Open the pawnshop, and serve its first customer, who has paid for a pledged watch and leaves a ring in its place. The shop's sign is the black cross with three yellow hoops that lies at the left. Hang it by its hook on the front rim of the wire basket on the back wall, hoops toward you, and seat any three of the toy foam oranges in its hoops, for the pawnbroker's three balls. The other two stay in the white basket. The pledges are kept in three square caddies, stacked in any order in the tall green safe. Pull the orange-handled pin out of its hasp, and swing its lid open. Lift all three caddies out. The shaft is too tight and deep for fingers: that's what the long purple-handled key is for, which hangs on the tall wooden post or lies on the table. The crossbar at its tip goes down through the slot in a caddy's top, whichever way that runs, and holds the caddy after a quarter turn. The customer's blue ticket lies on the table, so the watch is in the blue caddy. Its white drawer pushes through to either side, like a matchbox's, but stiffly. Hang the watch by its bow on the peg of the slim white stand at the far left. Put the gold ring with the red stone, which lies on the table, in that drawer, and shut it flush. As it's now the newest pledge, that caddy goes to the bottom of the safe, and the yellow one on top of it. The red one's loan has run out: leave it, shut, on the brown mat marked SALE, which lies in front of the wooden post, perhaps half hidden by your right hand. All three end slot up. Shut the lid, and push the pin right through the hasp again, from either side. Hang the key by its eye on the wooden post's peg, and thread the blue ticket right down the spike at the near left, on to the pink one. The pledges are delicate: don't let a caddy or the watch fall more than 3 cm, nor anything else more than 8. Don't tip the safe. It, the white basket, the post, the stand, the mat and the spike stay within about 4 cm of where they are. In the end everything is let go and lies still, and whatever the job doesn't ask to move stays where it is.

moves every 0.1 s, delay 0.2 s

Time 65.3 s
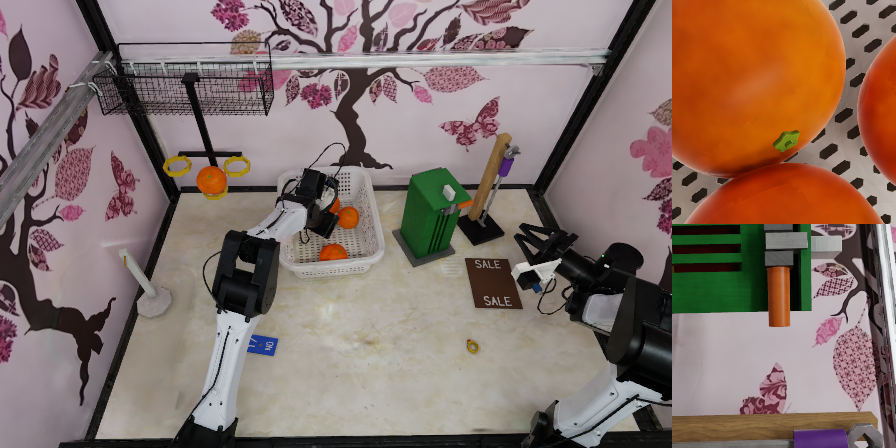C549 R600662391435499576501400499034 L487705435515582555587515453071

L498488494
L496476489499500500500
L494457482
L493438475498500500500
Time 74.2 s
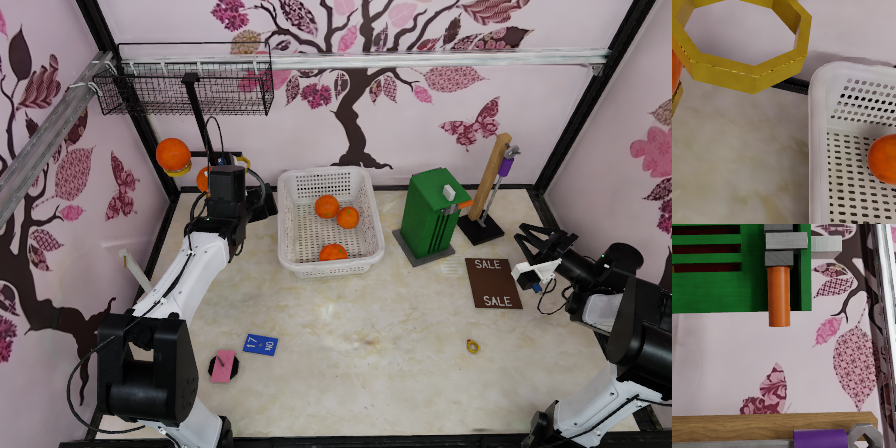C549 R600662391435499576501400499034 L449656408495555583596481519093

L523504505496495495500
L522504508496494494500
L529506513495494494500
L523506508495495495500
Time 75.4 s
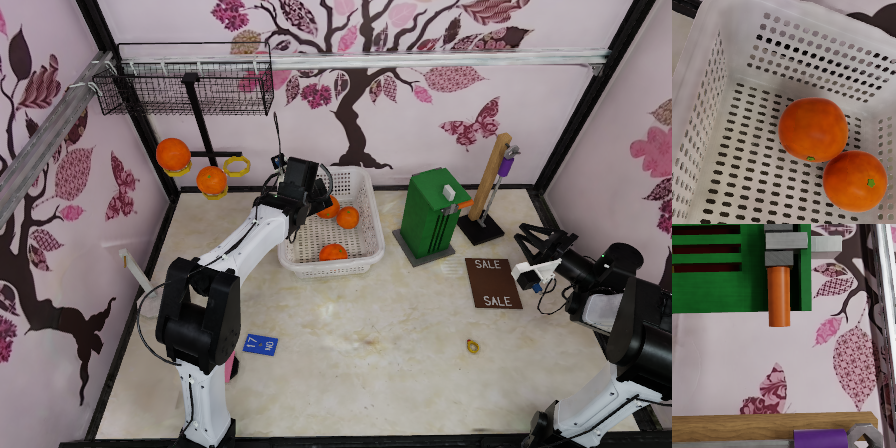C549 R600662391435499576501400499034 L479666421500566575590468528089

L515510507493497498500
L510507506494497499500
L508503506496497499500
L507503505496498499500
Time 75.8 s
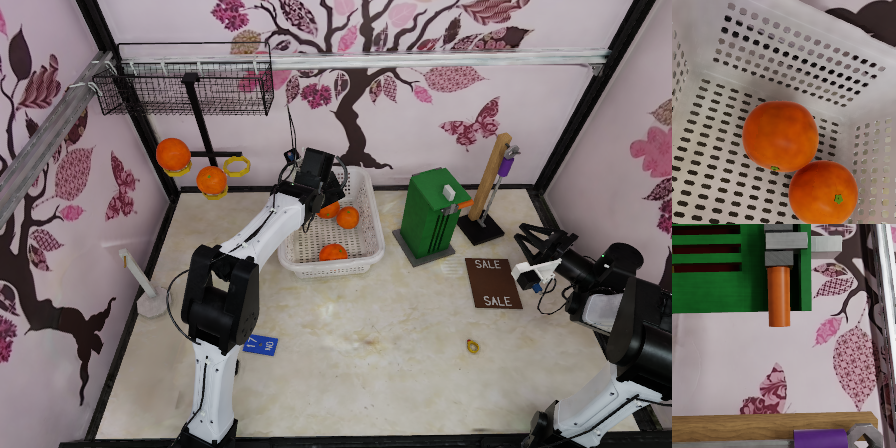C549 R600662391435499576501400499034 L486668427502568573589465531089

L506504502496498500500
L504504503497498500500
L504504502497499500500
L504504502497499500500
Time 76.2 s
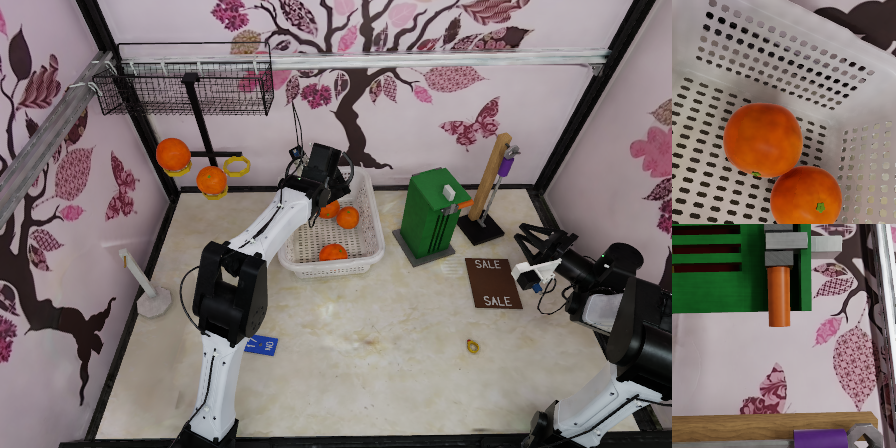C549 R600662391435499576501400499034 L489669429502569572587464532089

L505502503497499500500
L503502501497499500500
L501502499497499501500
L499502497497499501500
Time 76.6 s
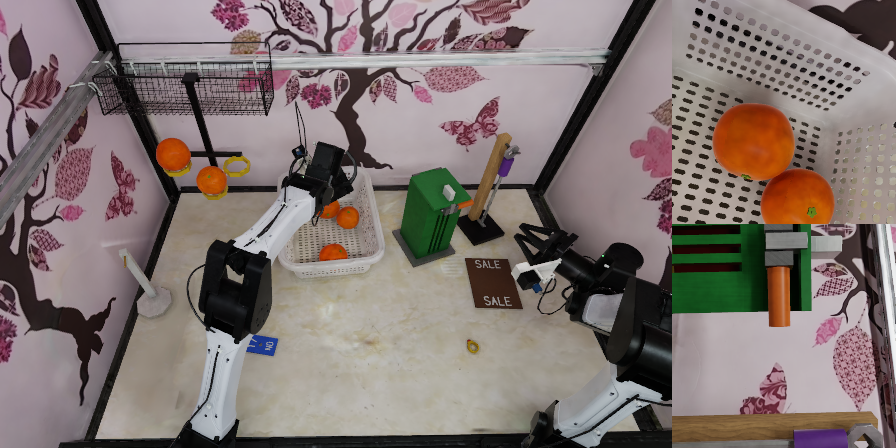C549 R600662391435499576501400499034 L491669431503569572587463533089

L498501497497499501500
L498501497
L499501498
L499502498
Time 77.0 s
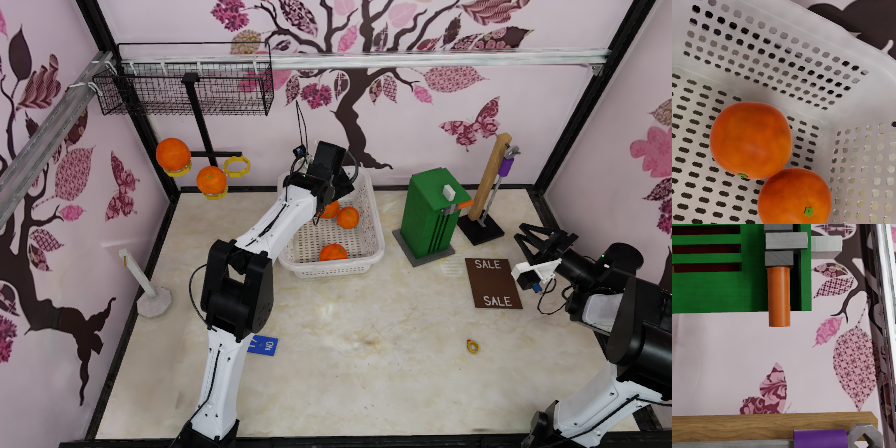C549 R600662391435499576501400499034 L491669431502570571587463533089

L499502498
L499502498
hold
hold
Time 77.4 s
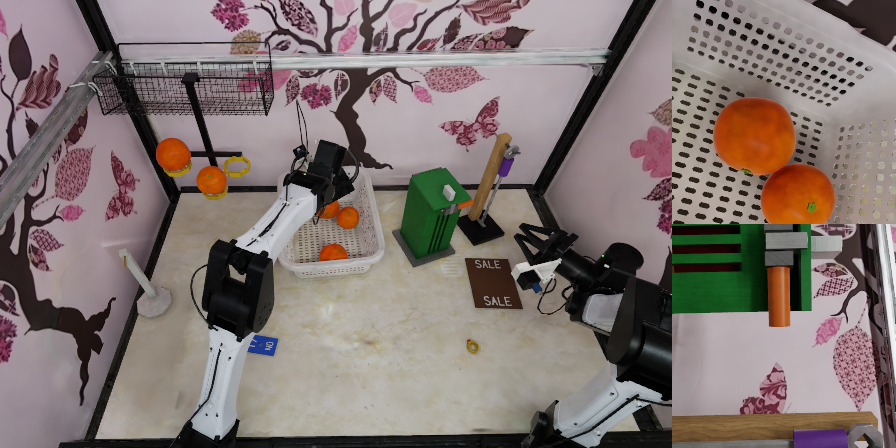C549 R600662391435499576501400499034 L491670430502572570587464534089

hold
L499499501
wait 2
L499508509
L499516516502500500500
L499527524
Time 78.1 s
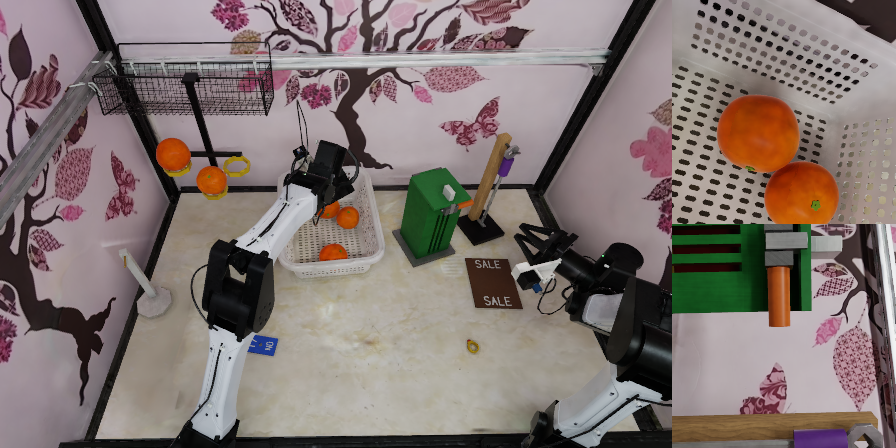C549 R600662391435499576501400499034 L491670430501572570587465535089

L499534527
L500528526
L498525527503501499500
L496523529504501499500
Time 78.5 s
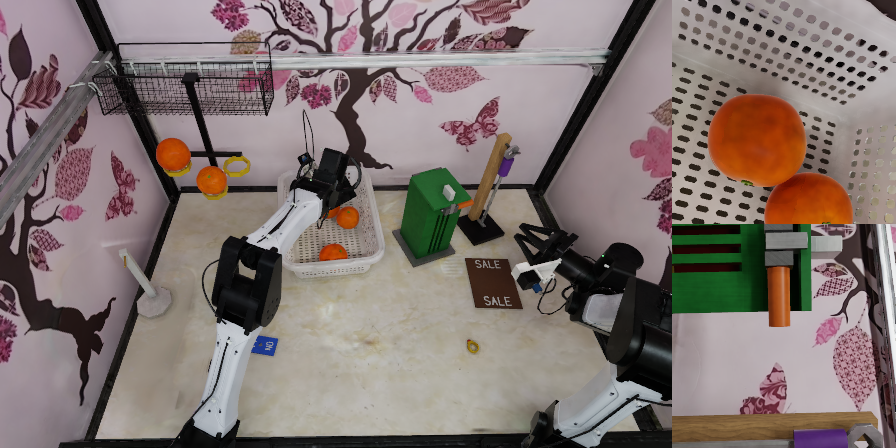C549 R600662391435499576501400499034 L492683435501573568587466535089

L496516525504501499500
L497519522503502499500
L498520519
L498512516502502499500
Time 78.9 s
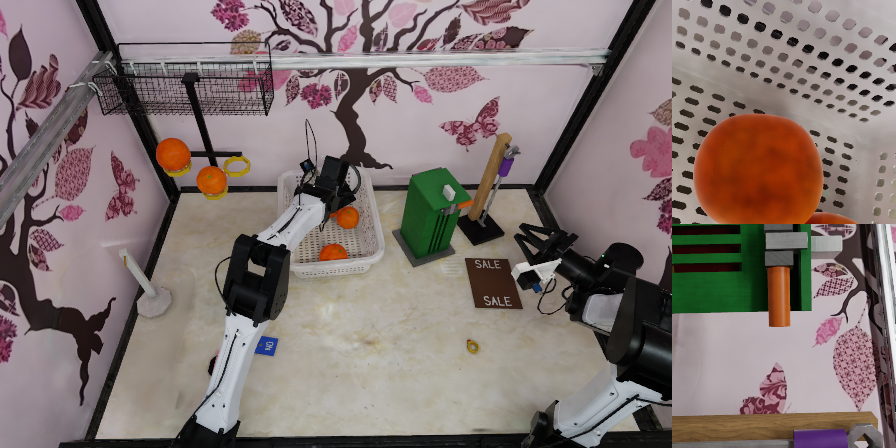C549 R600662391435499576501400499034 L492691442500572569587466536089

L498513515502502499500
L497513514502502499500
L497513514502502499500
L497510511
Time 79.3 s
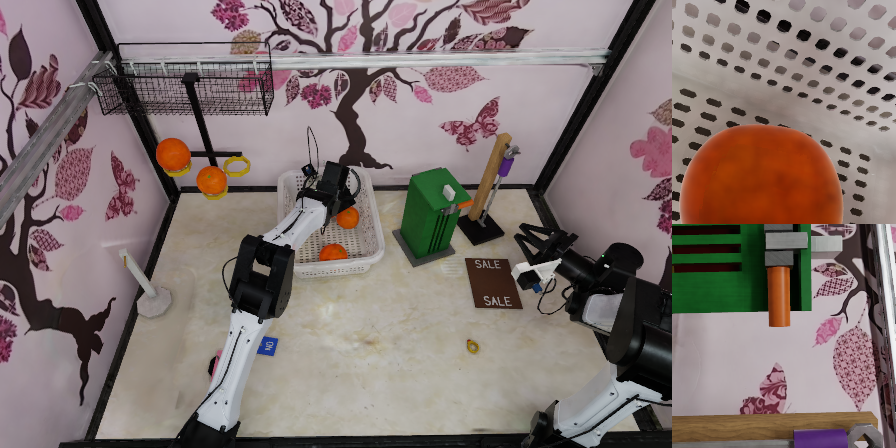C549 R600662391435499576501400499034 L492697445500572570587466536089

L496509510
L497506509
L497505510502502499500
L497507510
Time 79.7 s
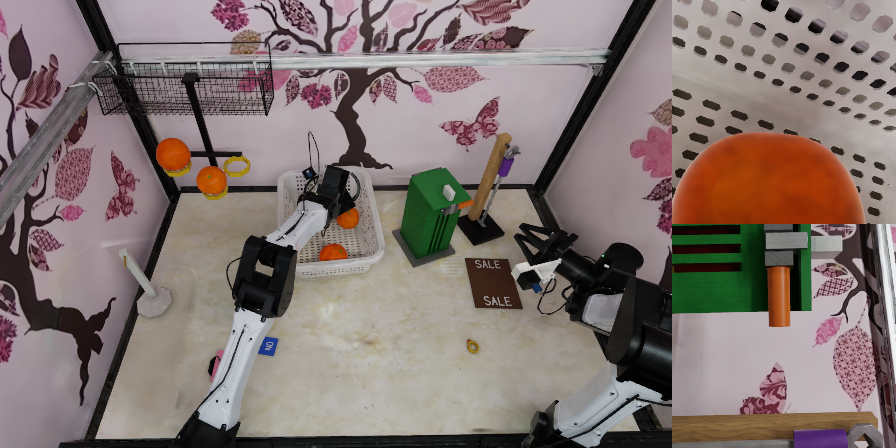C549 R600662391435499576501400499034 L492701447500572569587466536089

L496508509
L496508508
L496507508
L496504508
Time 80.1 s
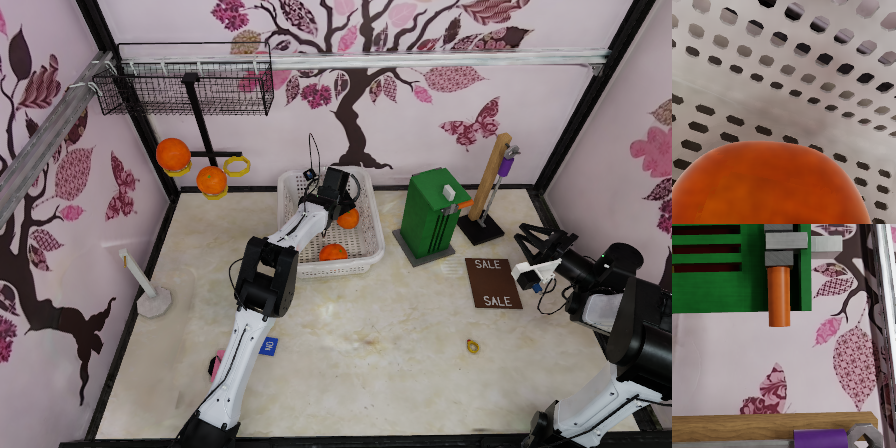C549 R600662391435499576501400499034 L493704448500572570587466536089

L496501507
L496499506
L496498506
L496499505
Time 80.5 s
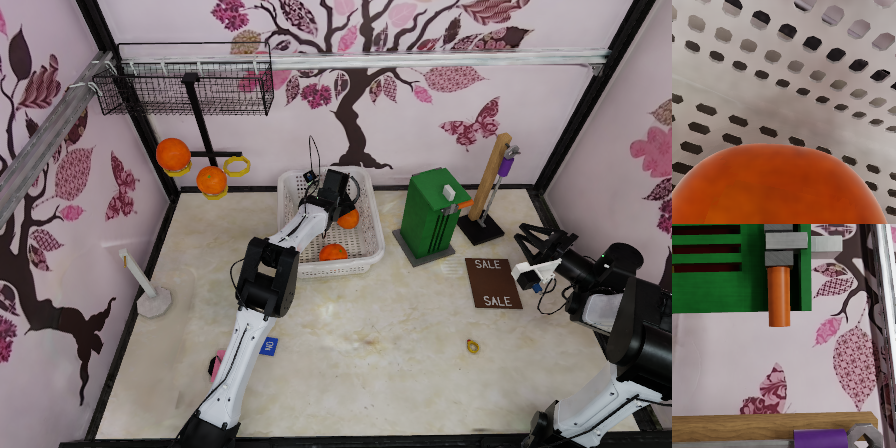C549 R600662391435499576501400499034 L493705448500572570587466536089

L496499505
L496499505
L498500503
hold
L502501499
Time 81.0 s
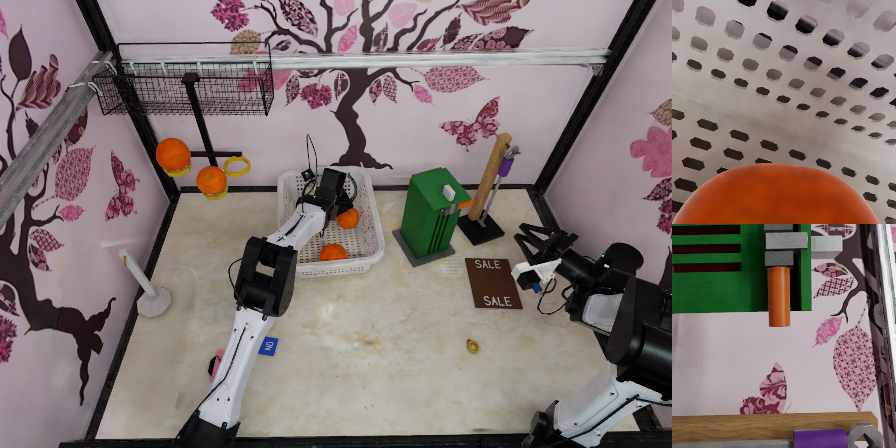C549 R600662391435499576501400499034 L491704450501571570587465534089

L502501499
L502501499
L501501499
L501501498
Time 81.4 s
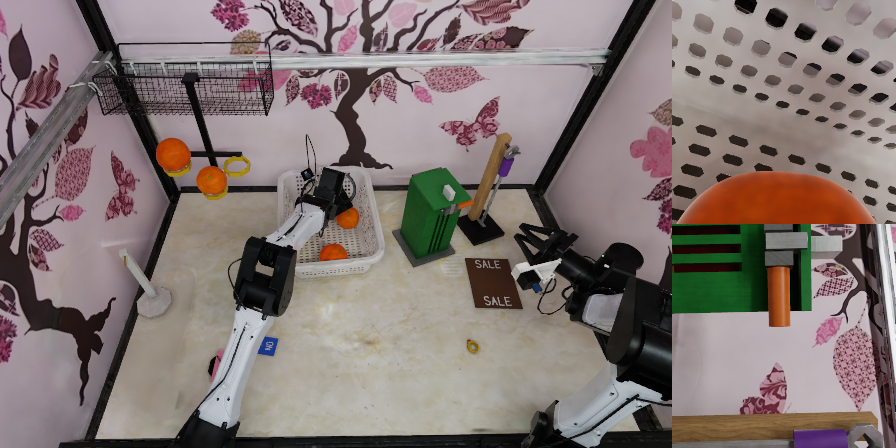C549 R600662391435499576501400499034 L491704450502571571587464534089

L501501499
L501501498
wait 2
L500501499499500500495
L499501499499500500495
L499501499499500500493
L500501499499500500493
L500501499499500500493
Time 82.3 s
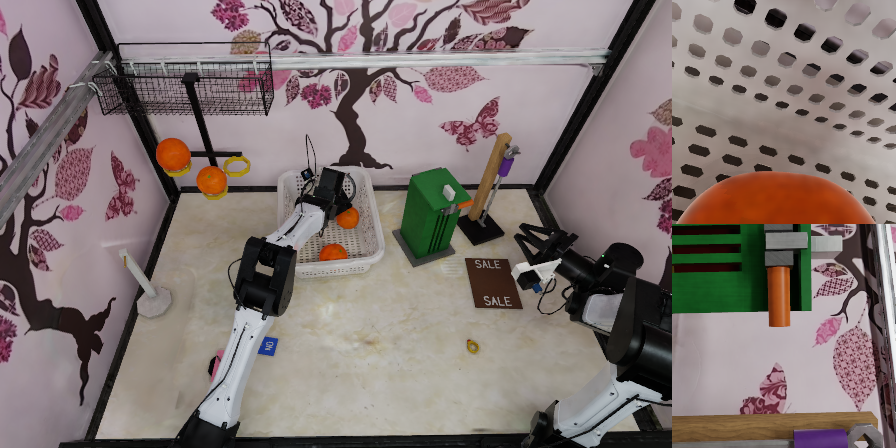C549 R600662391435499576501400499034 L491704450502571571587464534083

L500501499499500500493
L500501499500500500493
L501500500500500500493
L500500500500500500493
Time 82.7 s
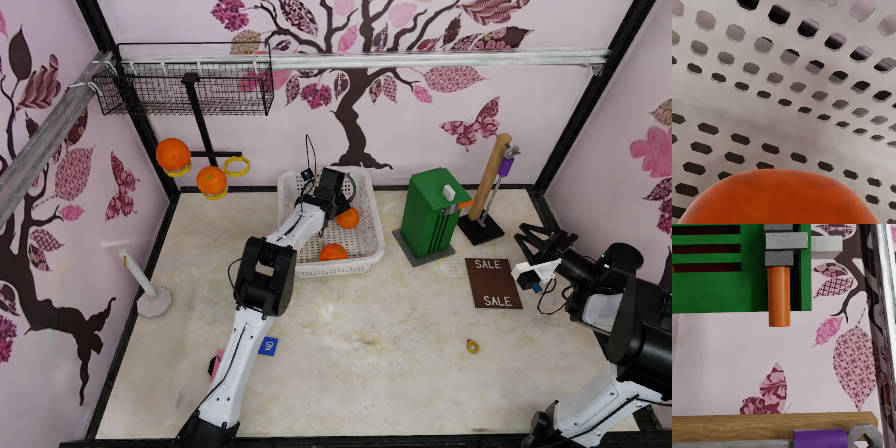C549 R600662391435499576501400499034 L491705450502571570587465534073

L500500500500500500493
L500500500500500500493
L500500500500500500495
L500500500500500500506
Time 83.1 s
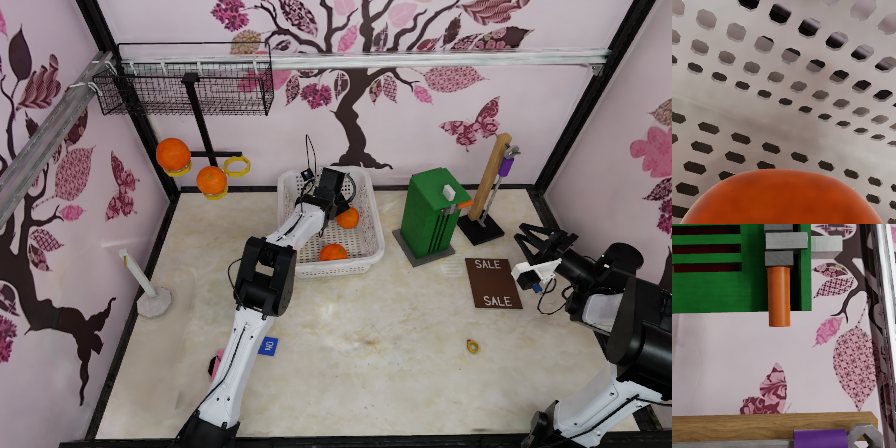C549 R600662391435499576501400499034 L491705450502571570587465534069

L499488495
L497475491
L495456483
L493437476499500500500
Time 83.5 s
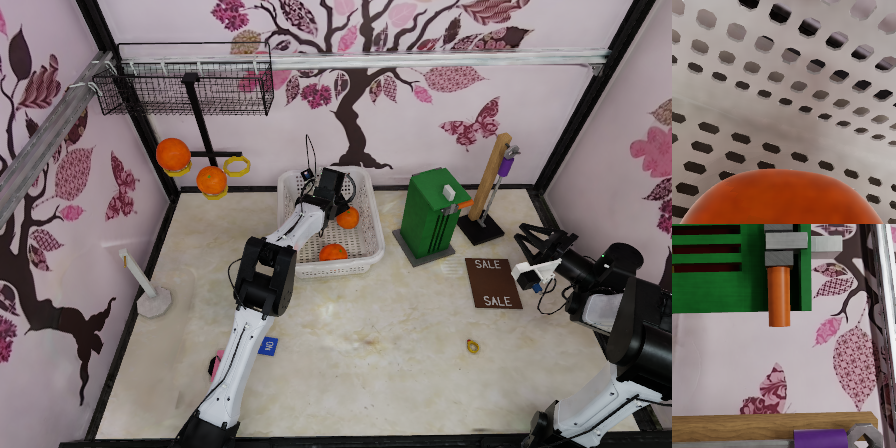C549 R600662391435499576501400499034 L491705449501571570587465534069

L491418473502500500500
L493426482505500499500
L490426480505501500500
L483435474506503503500
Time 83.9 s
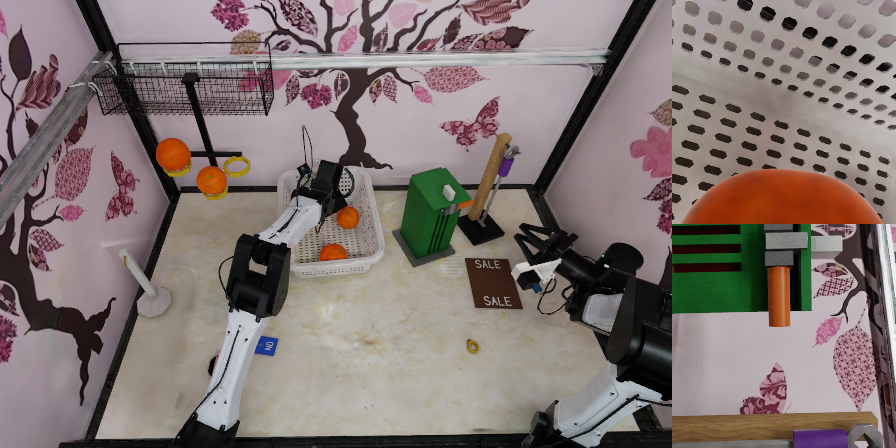C549 R600662391435499576501400499034 L489690443501573569587466535069

L476439464506504506500
L469438456510506509500
L464430459516508509500
L463435466518508509500
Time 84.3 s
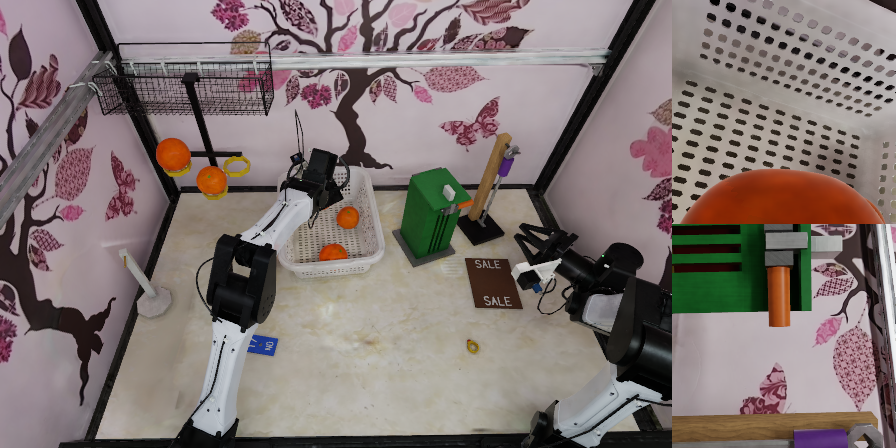C549 R600662391435499576501400499034 L485678432501573569590470531069

L465442474519507509500
L470451477517507509500
L481465485513506507500
L480465485512506506500
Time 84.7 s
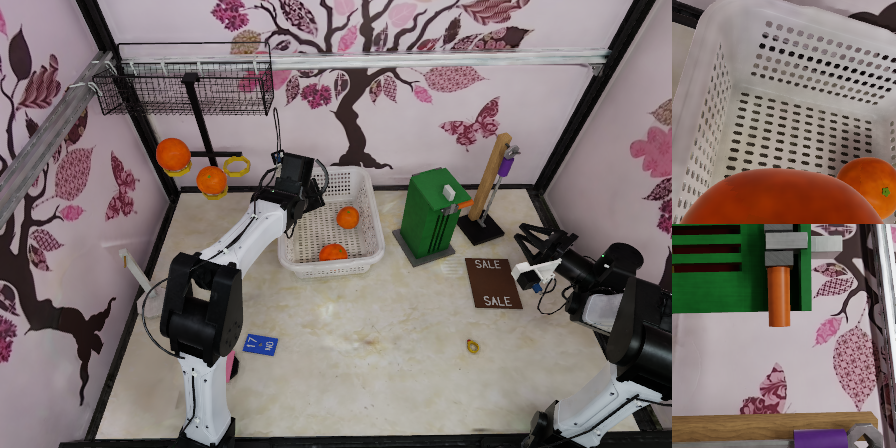C549 R600662391435499576501400499034 L474665420500565576595475521069

L476462484513507506500
L469460476513507507500
L461449475516509509500
L457441475518511511500
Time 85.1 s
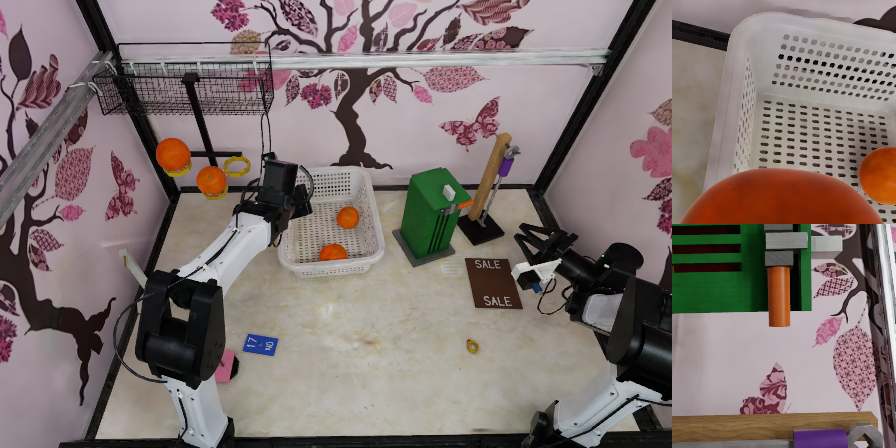C549 R600662391435499576501400499034 L466662413500561579597481515069

L453439479519512512500
L452440483519513513500
L458446501517513513500
L464452516515513512500
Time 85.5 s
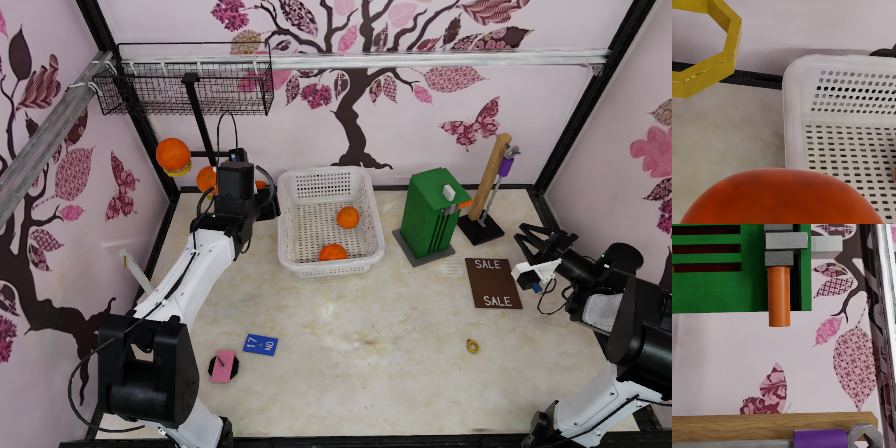C549 R600662391435499576501400499034 L449647407500550587599489506069

L481464532512511509500
L493471542510508506500
L501480543508505503500
L501483528507503502500
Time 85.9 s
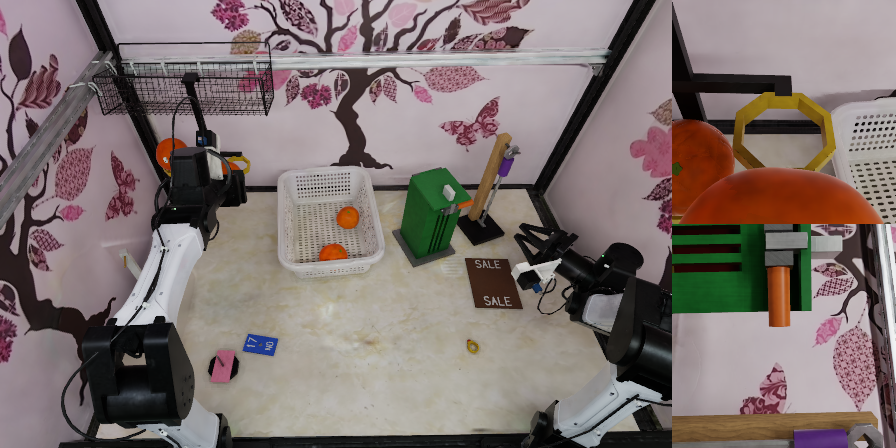C549 R600662391435499576501400499034 L438639414502543590600497499069

L503482522507502501500
L504487519506502501500
L505489523505502501500
L505492521505502501500
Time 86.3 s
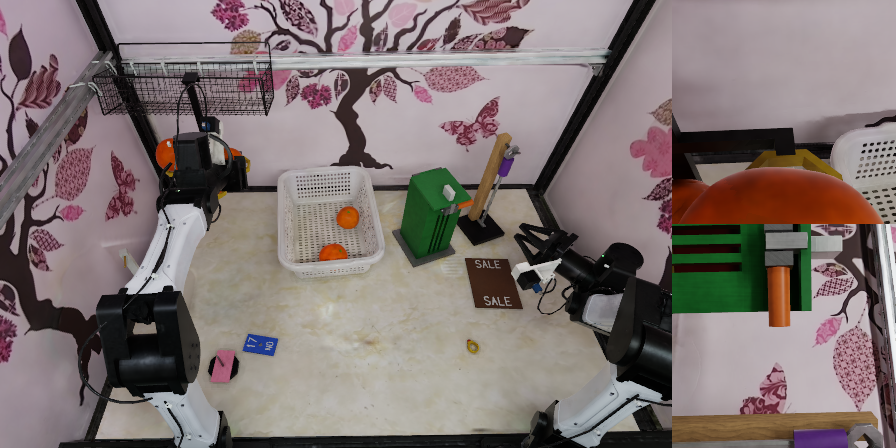C549 R600662391435499576501400499034 L438638423503542591600498498069

L506491514504502501500
L505493508504502501500
L504495506504502501500
L504496506504501501500
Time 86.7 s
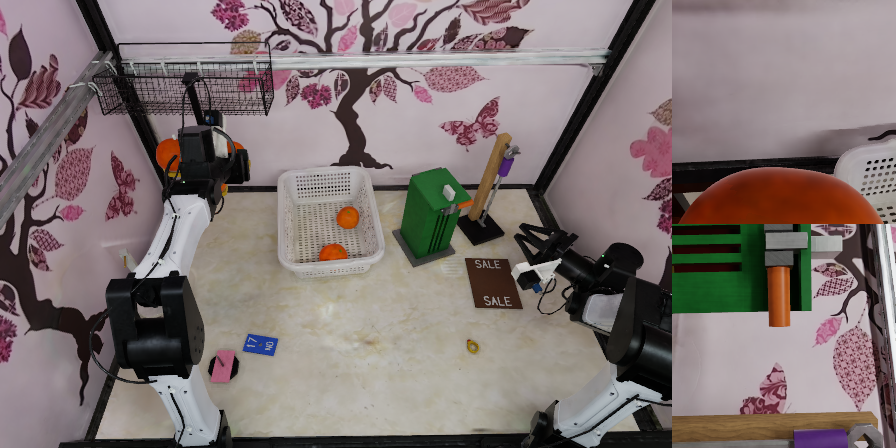C549 R600662391435499576501400499034 L438640428503541591600498497069

L505499507504501501500
L505501506504501501500
L504503506503501501500
L502501504503501501500
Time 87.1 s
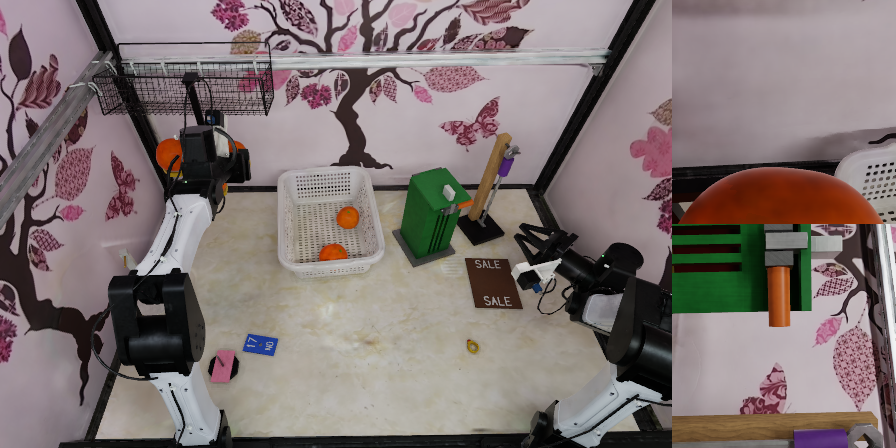C549 R600662391435499576501400499034 L439640430504540591600499496069

L502500503
L501500502
L501500502
L501499502
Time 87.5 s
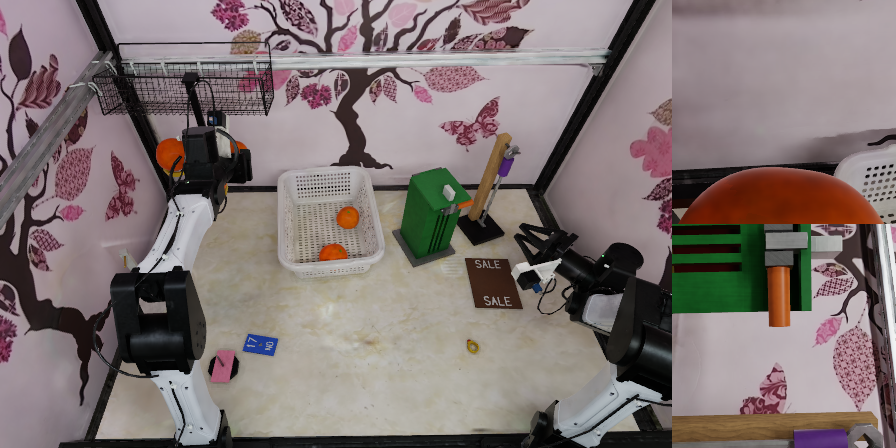C549 R600662391435499576501400499034 L439641430504540592600499496069

L502499502
L502499502
L501499501
hold
hold
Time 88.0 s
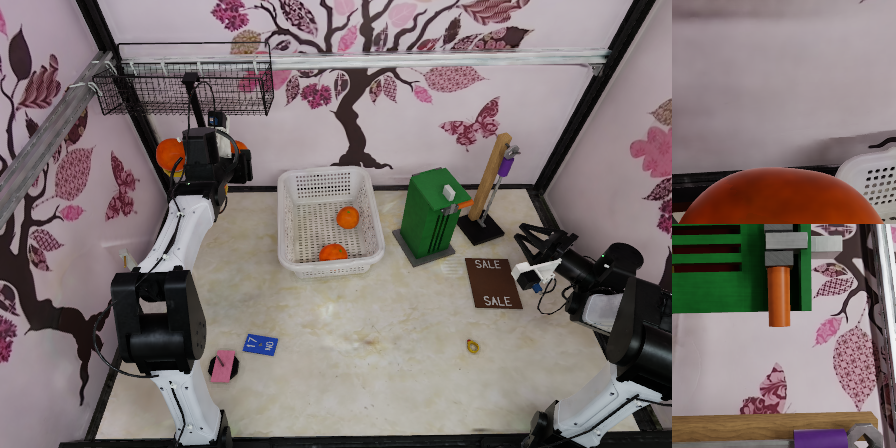C549 R600662391435499576501400499034 L439641431504538592600500496069

L501499500500500500525
L501500500500500500525
L501500499500500499516
hold
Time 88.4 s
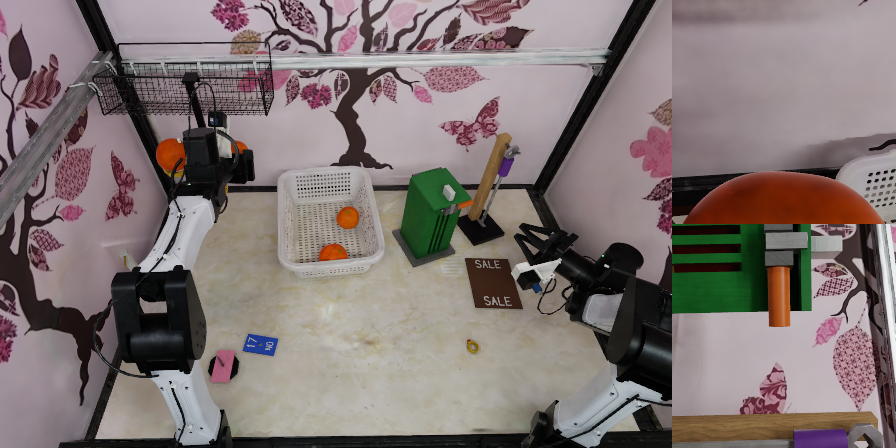C549 R600662391435499576501400499034 L439641431504538592600500496093

hold
L500497499
L499496486
L497495473
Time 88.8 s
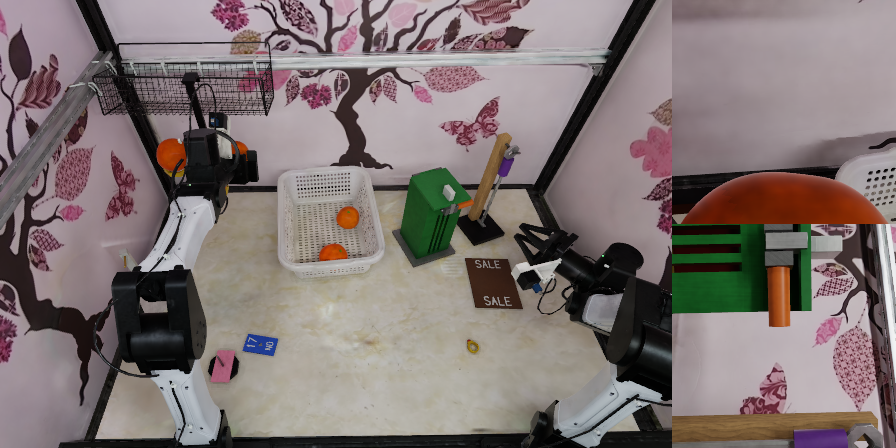C549 R600662391435499576501400499034 L439642431504538592600500496093

L496493459
L496479452503501500500
L497471452505501501500
L497478453503504503500
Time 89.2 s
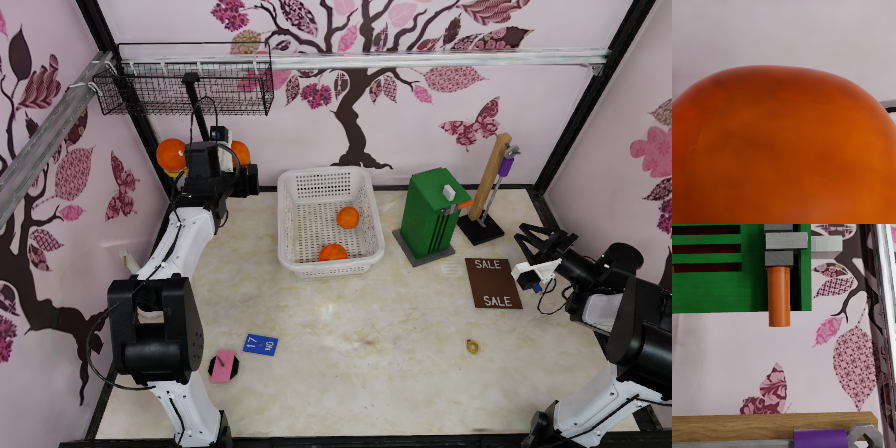C549 R600662391435499576501400499034 L440647421505543590600499495093

L497492453499507506500
L498503456496509507500
L501512460492513509500
L504515462491516511500
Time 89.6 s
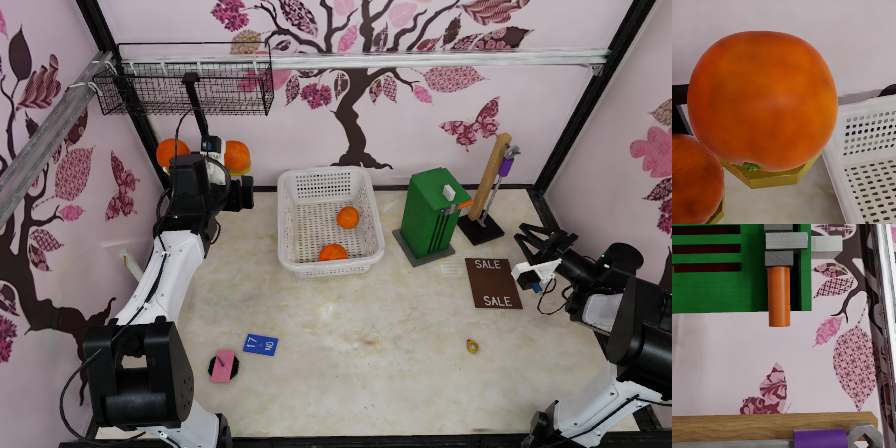C549 R600662391435499576501400499034 L440642408508541591599503490093

L506519464489519513495
L508522464488520514495
L508522465488521515494
L508523464487521515500
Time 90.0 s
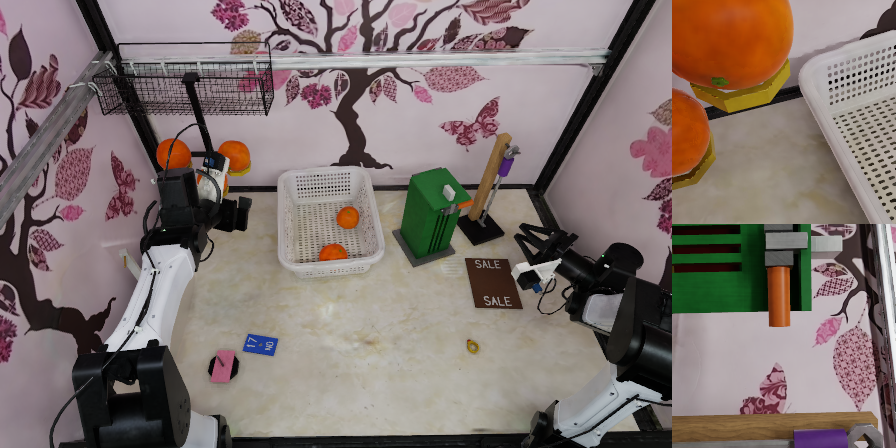C549 R600662391435499576501400499034 L441647399516550585596512474089

L508522463487521515495
L508521463488521515500
L508518463488522514500
L508516463489522514500
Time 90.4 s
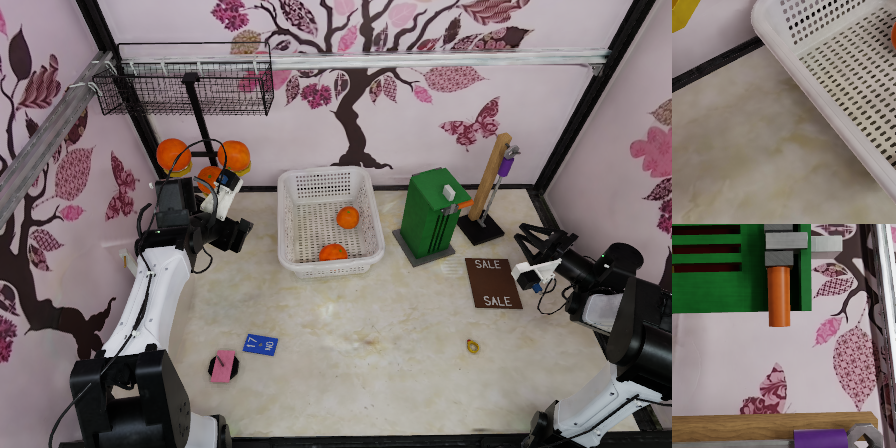C549 R600662391435499576501400499034 L444656391524563574586521454084

L508515463489522514495
L508513464489522514495
L508512465489522514495
L508512465489521514500
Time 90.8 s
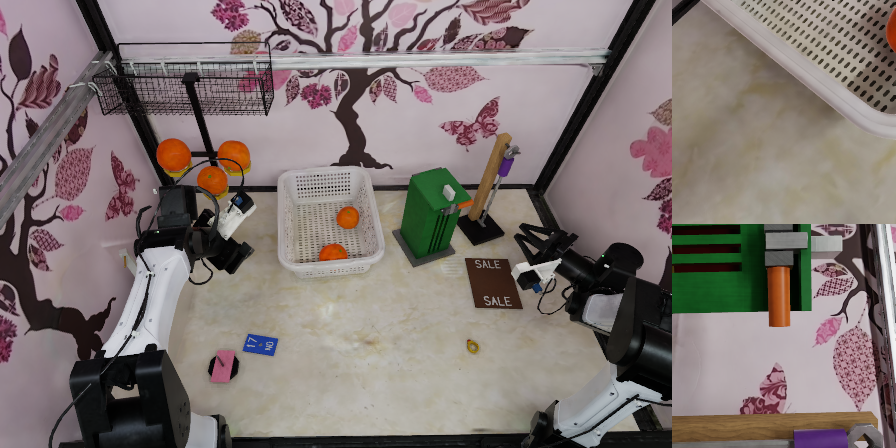C549 R600662391435499576501400499034 L445663382528575560572526435080

L507515465489521514500
L507517465488521515500
L505518465487521515495
L504520464486520516495
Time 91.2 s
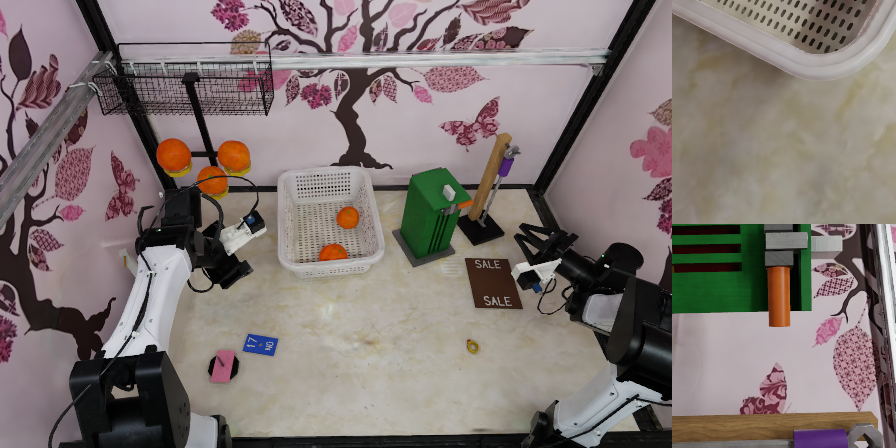C549 R600662391435499576501400499034 L448668374528583548554528420078

L504521464485520516495
L503522463485520516500
L503523462485520515500
L502524461484519515500
